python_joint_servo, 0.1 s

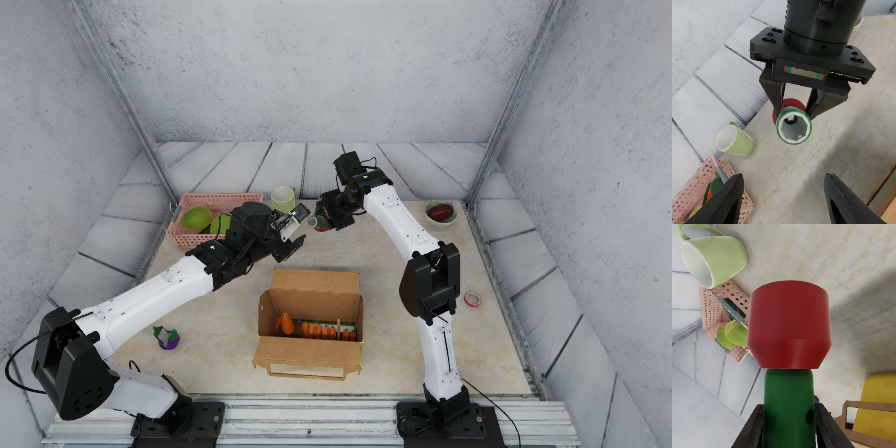R joints 25 123 125 -61 -25 84, 446 -16 224, 24 58 -78, -71 -44 -55, 34. L joints -38 82 68 -14 -6 27, 368 45 279, 76 -45 -47, -64 -63 -44, 59. Camera -145 -56 875, 66 0 -75, 0 -100 1
right.servo_j([0.441, 2.154, 2.180, -1.058, -0.439, 1.464])
right.gripper.move(0.034)
left.servo_j([-0.655, 1.435, 1.184, -0.237, -0.109, 0.470])
left.gripper.move(0.059)

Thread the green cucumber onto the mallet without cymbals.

right.gripper.move(0.029)
left.servo_j([-0.649, 1.452, 1.158, -0.162, -0.065, 0.494])
left.gripper.move(0.060)
